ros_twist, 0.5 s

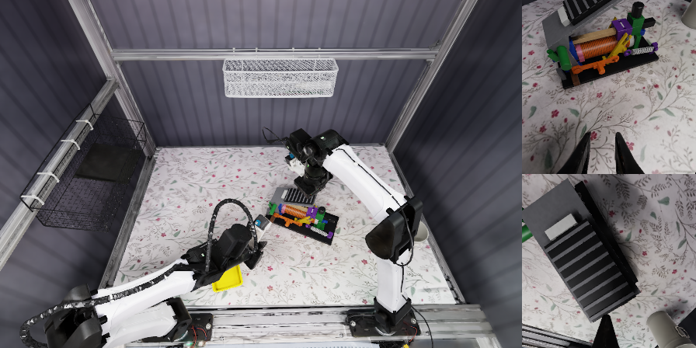R 345 -110 205, 16 -9 -98, 56 -81 16, 0. L 208 55 134, 55 -57 -61, -72 -70 0, 24. Camera -123 62 872, 63 -1 -78, -2 -100 0

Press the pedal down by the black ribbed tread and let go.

right_twist: {linear: {x: -0.002, y: 0.001, z: -0.001}, angular: {x: 0.00, y: 0.00, z: 0.00}}
right_gripper: {position: 0.000}
left_twist: {linear: {x: 0.000, y: 0.000, z: 0.000}, angular: {x: 0.00, y: 0.00, z: 0.00}}
left_gripper: {position: 0.024}
